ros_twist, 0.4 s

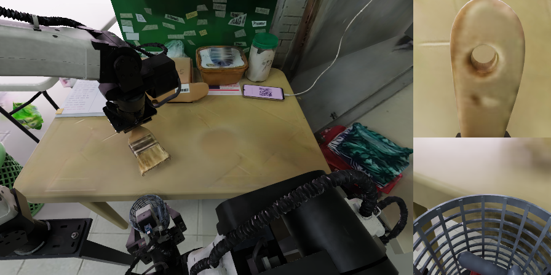R 47 105 -25, 84 47 -28, 49 -87 2, 84. L 258 159 106, 35 30 -89, 61 -79 -2, 25. Camera -88 -24 492, 60 -4 -80, -3 -100 2

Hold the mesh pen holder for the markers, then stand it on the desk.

right_twist: {linear: {x: 0.003, y: 0.002, z: 0.133}, angular: {x: 0.00, y: 0.00, z: 0.00}}
right_gripper: {position: 0.043}
left_twist: {linear: {x: 0.117, y: -0.050, z: -0.041}, angular: {x: -0.19, y: 0.20, z: 0.28}}
left_gripper: {position: 0.000}
